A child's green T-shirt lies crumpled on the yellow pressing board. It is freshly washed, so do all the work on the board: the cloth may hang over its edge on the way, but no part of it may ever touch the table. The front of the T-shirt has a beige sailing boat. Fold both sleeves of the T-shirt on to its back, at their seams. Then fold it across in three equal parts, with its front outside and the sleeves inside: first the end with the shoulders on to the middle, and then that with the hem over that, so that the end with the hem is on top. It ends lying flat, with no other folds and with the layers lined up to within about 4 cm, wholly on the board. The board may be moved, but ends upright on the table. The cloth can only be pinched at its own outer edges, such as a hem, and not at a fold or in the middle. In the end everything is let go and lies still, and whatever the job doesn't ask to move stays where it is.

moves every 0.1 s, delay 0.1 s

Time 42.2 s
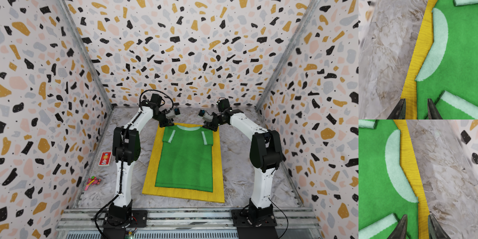C549 R546692405446576535535482592028 L498694408559578522517515403029

R498515501 L504520502499505500500
R499515502499501500500 L505522503498505500500
R498513501 L505523503498505499500
R499511501 L505520503498504499500
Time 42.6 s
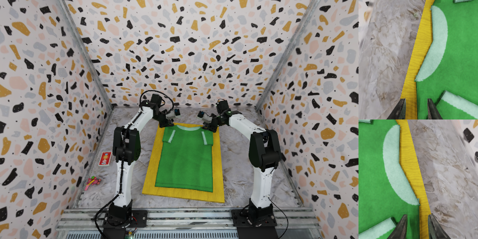C549 R545696405446576535535482592028 L498695408559578521514516402029

R499508500 L504515502499503499500
R500507500498501501485 L505511502499503498485
R500506499498501501485 L505511502499503498485
R500507499498501500492 L504512501498502498492
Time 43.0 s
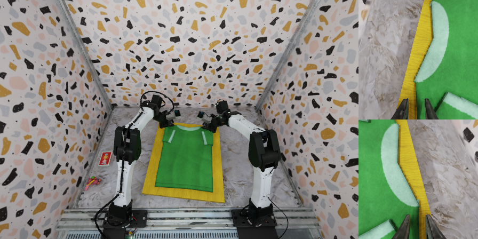C549 R545696406446576536535482592017 L498697409559578521513516402018

R500507499 L504512501498502498500
R500506499 L504511501498502499500
R500504499 L503508501
R500502499499500500486 L502502501500501499486
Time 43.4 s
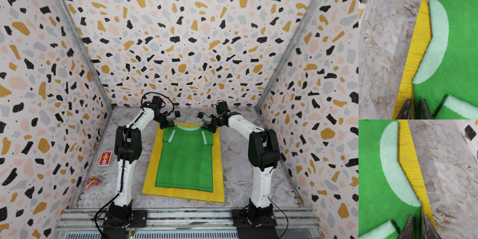C549 R545698405446577535536483592013 L499699409560578519512514402014

R500501499500500500486 L500501500500500500486
R500501499499500500489 L499501499500500500489
R500501499499500500489 L499501499500500500489
R500501499499500500489 L500501499500500500489
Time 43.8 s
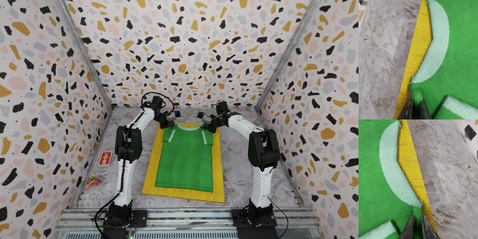C549 R545698406446577535536483592011 L499699409560577519512514402011

hold
hold
L499501499
hold
